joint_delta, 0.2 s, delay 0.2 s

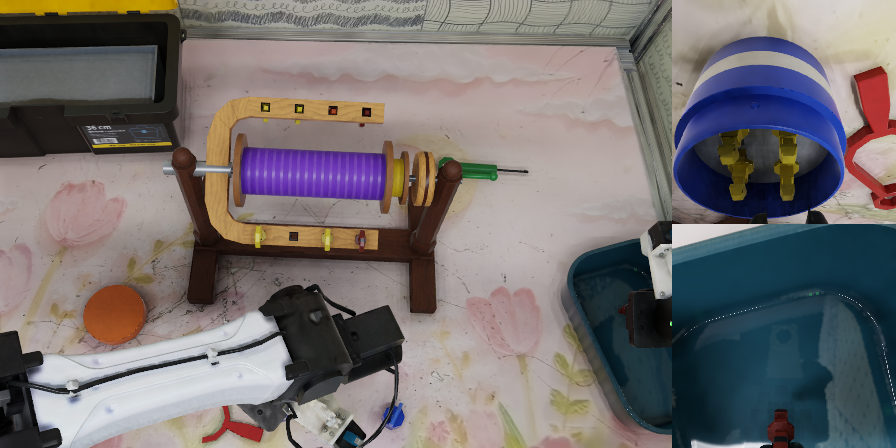R joints -39 78 43 -35 -16 -37, 249 -440 57, 40 2 -91, 3 -100 -1, 5. L joints -68 106 80 -72 -16 61, 158 36 82, 16 22 -96, -77 63 2, 15. Camera -3 -11 843, 43 -4 -90, -1 -100 4

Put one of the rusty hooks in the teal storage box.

R500500500499500500495 L501508467545499501499
